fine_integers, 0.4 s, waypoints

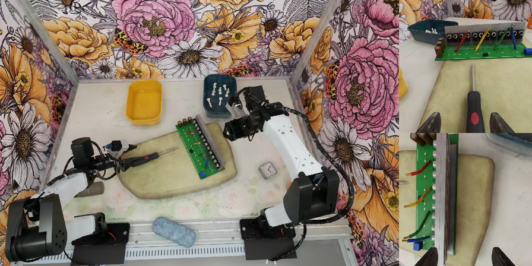R 318 -183 179, 26 38 -89, 40 -88 -26, 55. L 269 181 128, 41 -87 -26, -91 -41 -7, 48. Camera -113 -39 919, 50 -3 -86, -3 -100 1
31818,-18319,17873,-27183,-5129,-4825,5543,26875,18113,12769,17318,-11920,13852,4752

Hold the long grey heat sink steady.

31863,-18266,17959,-27251,-5071,-4806,5580,24951,20380,15969,17447,-11647,13095,5490
